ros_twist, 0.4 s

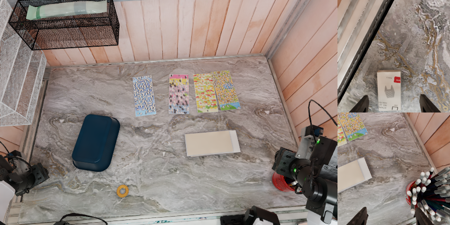R 177 -386 246, 50 -23 -84, -42 -91 0, 58. L 221 473 30, 31 14 -94, 50 -86 3, 62. Camera 55 -32 861, 43 -2 -90, -7 -100 -1

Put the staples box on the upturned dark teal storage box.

right_twist: {linear: {x: -0.196, y: -0.134, z: 0.014}, angular: {x: -0.04, y: -0.05, z: -1.29}}
right_gripper: {position: 0.058}
left_twist: {linear: {x: 0.007, y: 0.004, z: -0.023}, angular: {x: 0.00, y: 0.01, z: 0.00}}
left_gripper: {position: 0.061}
